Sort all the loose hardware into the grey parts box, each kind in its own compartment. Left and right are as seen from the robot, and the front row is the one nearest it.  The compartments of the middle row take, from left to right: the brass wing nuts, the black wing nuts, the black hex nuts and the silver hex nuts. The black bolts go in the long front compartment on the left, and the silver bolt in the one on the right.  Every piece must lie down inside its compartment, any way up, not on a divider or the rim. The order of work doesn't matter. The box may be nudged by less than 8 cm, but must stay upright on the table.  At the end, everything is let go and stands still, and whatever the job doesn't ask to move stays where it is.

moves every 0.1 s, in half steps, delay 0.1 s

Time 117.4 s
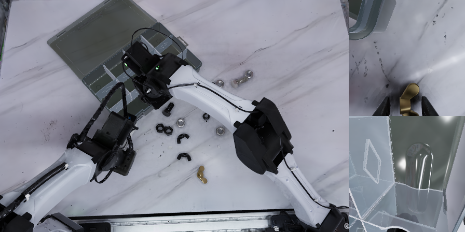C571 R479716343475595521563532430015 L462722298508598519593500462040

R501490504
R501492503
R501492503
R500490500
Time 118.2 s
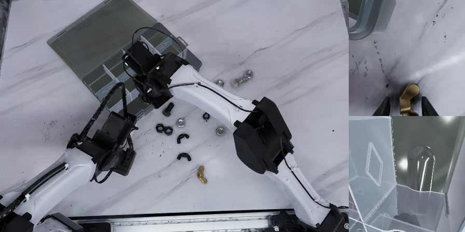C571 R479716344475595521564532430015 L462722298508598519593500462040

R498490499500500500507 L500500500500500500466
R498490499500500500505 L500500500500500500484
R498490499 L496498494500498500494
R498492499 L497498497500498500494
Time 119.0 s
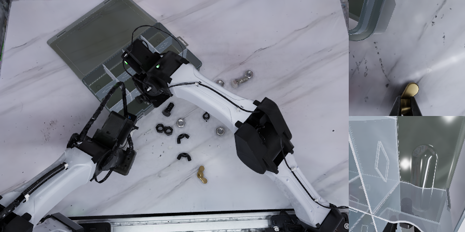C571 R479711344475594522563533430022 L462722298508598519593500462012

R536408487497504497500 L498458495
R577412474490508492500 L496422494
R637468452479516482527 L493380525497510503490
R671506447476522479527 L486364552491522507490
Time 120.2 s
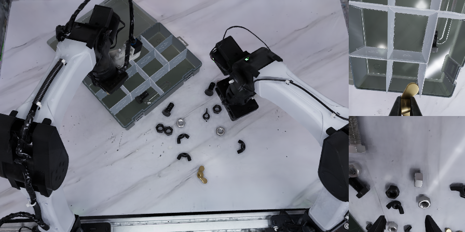C571 R540708327498600503541503409048 L457700344501600505571503430012

R513596494496500494500 L487534487490512503490
R508588488492500493500 L489524488493508502490
R510572484488500492500 L489520488493504502490
R511558481488500492500 L491518490493502502490
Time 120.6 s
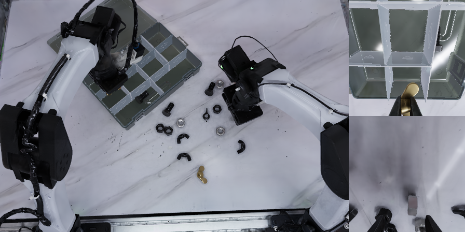C571 R541716329497600505541506409048 L456702343500600502568502426012

R511548481488500492500 L491518490493502502490
R512544479488500492500 L491518490493500502490
R514544477486500491500 L492542497497500501490
R514544477486500491500 L497564509502500501490
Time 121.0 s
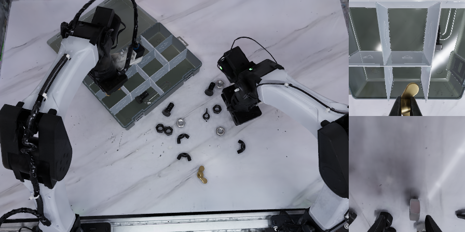C571 R541717329497600505541506409048 L456703342500600501567501426012

R512538479488500492500 L502574511
R510524484494500494500 L505572517504500499490
R504508495 L506552513503500499490
L506538508502500501490
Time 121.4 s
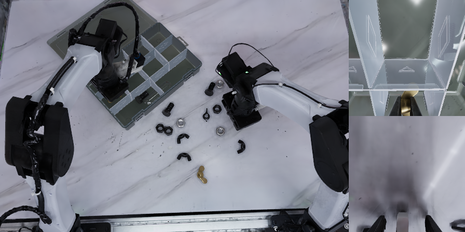C571 R543722326500600500541500409048 L455715342499600500567500426012

L506520506
L505510504
L504504501
L504504501
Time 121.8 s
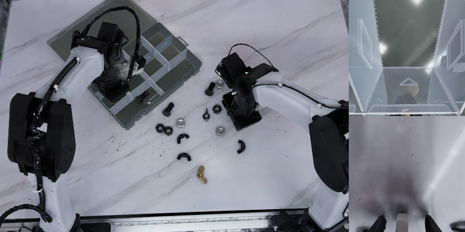C571 R542722326501600500541500409048 L456717343500600500567501426012

L503504499
L503504499
L503504499
L501504498
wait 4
R500500500500500500460 L503500499500500500514
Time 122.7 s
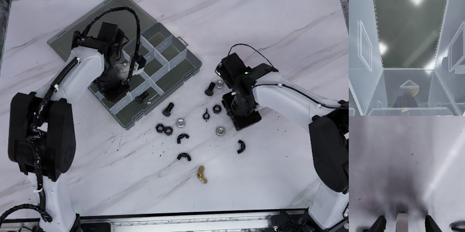C571 R542722326501600500541500409048 L456718343500600500567501426012

R500500500500500500460 L503500499500500500507
R500500500500500500471
R500500500500500500488
R500500500500500500489
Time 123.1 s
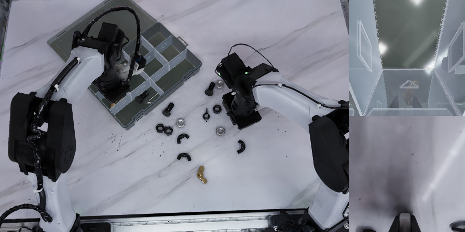C571 R542722326501600500541500409012 L456718343500600500568501426019

R500500500500500500489
hold
R500498500 L500464500
L500428500
R500496500 L518384489500514500500
R500496500 L538350481503530499500
R500464500 L582382446505566498525
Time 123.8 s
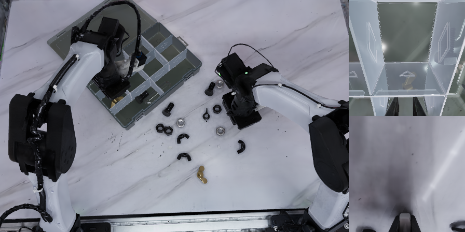C571 R542722326501600500541500409012 L458709343499600499565500424019

R500432500 L615424417507596498525
R476396528507496505490 L635480398504616499514
R452372553516492510490 L637516399502626501500
R422386585525486513490 L605542430504604499500
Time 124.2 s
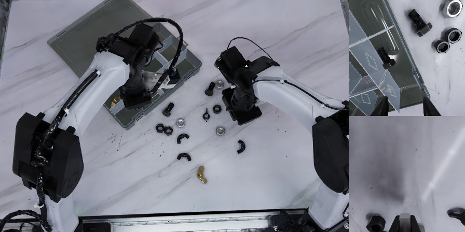C571 R539711331499600503542503409012 L480704327499600499517500401043

R408416600529482514490 L576550459508582496500
R401456608530478512490 L535542485506550496500
R399480615531476513490 L511532499504528495500
R395478625536474517490 L503514510503516497500
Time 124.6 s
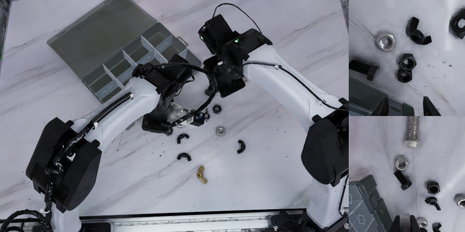C571 R523701347490598518549521415012 L488712320498600499484499401043

R387464637543474521490 L502506507503510497500
R380458645547474523490 L502500507501506496500
R376460645547474523490 L499500504
R388496626543476521490 L499498504
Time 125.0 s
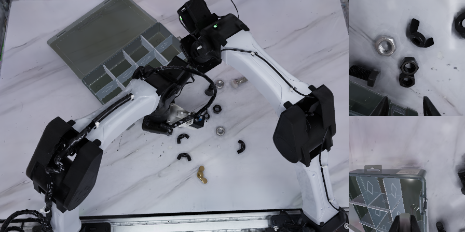C571 R506698368478591535554541427012 L489713320499600500482500402043

R406530607542480521490 L499498504
R443558567527484514490 L497498503
R465562547519488511490
R479550529514492509490
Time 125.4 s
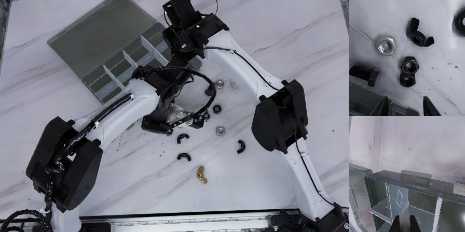C571 R497709378472586542557550435012 L488713321499600500480500402043

R488536523510492508490
R487512525510494508490
R488502521508494507490
R490500518508494507490
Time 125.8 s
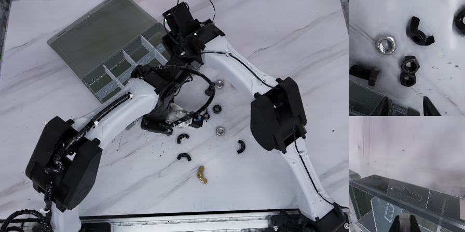C571 R496714379471585543557552436012 L488713321500600500480500402043

R490498516506494506490
R490498516507494505490
R491498514507496505490
R492496512507496505490
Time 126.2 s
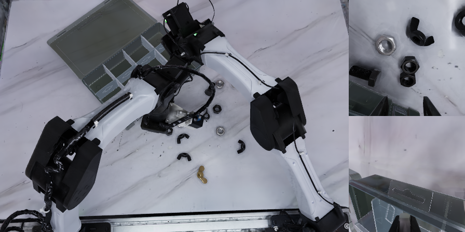C571 R496714379470585544558553438012 L488713321500600500480500402043

R494496511505498504490
R495496507
R497498503
hold
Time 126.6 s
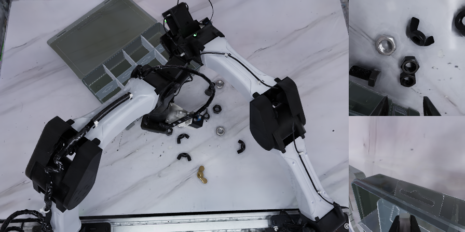C571 R495714380468583545558555439012 L488713321500600500480500402043

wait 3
L506506500502504501500
L511514499503508499500
L511526499503510499500
L507540498503514499500
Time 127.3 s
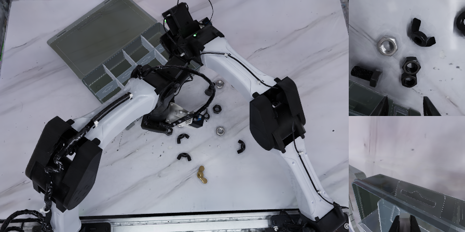C571 R495714380468583545558555439012 L489714321501600501479501402043

L505546498502510501500
L505550498499508502500
L505544498499506502500
L503540492497506503500
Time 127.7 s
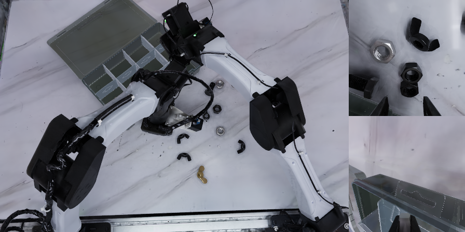C571 R495714380468583545558555439012 L489719321501600501477502403043

L501528492497506503500
L503520492
L503518492
L503516492
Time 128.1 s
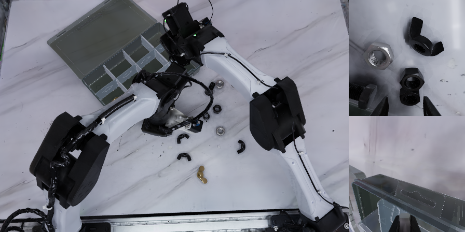C571 R495714380468583545558555439012 L489721321501600501476501403043

L501516492
L501516490
L501514492
L502508494
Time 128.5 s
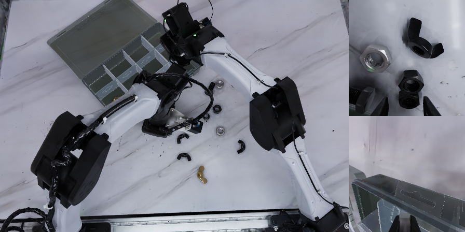C571 R495714380468583545558555439012 L489723320500600500475500403043

hold
hold
hold
R500498500500500500514 L498500499500498500465
